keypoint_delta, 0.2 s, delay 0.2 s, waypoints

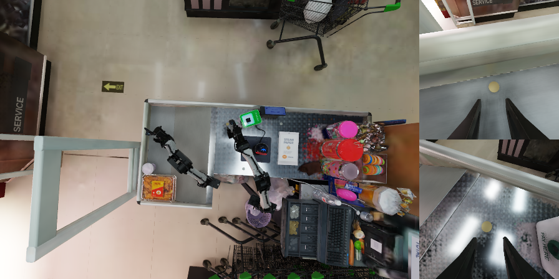R 160 1269 150, -27 71 65, 92 0 39, 42. L -442 1345 89, -71 68 16, 23 1 97, 39. Camera 1308, 0 100 4, 100 0 0

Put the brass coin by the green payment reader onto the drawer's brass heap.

R488507510498502498507502501 L485504506501500505498500496
